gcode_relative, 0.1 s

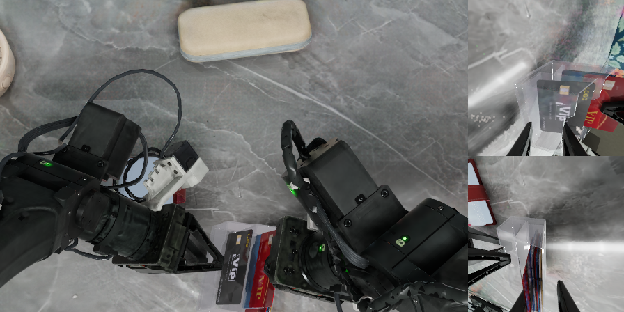R 273 -60 72, 10 39 -91, -22 -89 -41, 27. L 293 27 37, -25 -73 -63, -18 -61 77, 32. Camera 156 1 752, 34 -2 -94, -6 -100 0

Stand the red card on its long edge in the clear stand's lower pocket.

T1 G91 G1 X0.0 Y0.0 Z0.0 A0.0 B0.0 C0.0 S26.3
T2 G91 G1 X0.8 Y-0.9 Z1.8 A-0.7 B0.1 C0.0 S32.3
